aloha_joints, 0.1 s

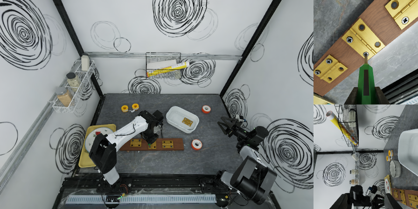R joints -40 70 29 43 -83 92, 298 -327 251, 71 71 0, -1 1 -100, 49. L joints -42 97 82 -76 0 1, 222 106 133, -2 1 -100, -67 -74 1, 21. Camera -122 74 900, 64 -2 -77, 0 -100 2
[-0.728, 1.693, 1.431, -1.335, 0.007, 0.016, 0.23, -0.694, 1.219, 0.510, 0.747, -1.456, 1.603, 0.54]

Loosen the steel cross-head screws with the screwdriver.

[-0.729, 1.685, 1.397, -1.308, 0.011, -0.671, 0.00, -0.694, 1.219, 0.510, 0.747, -1.456, 1.603, 0.55]
